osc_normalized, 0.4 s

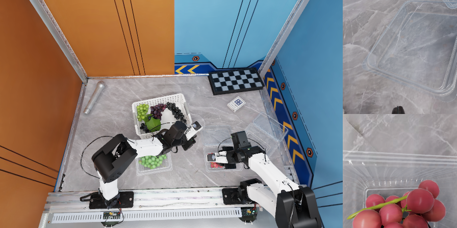R 168 -200 39, 17 48 -86, 98 2 20, 29. L 282 -97 71, 36 -72 -60, -89 -45 1, 0. Camera -107 22 976, 50 0 -86, -3 -100 -1

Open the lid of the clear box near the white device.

[-0.024, -0.014, -0.056, -0.017, 0.029, -0.001, 0.52, 0.000, 0.000, 0.000, 0.000, 0.000, 0.000, 1.00]
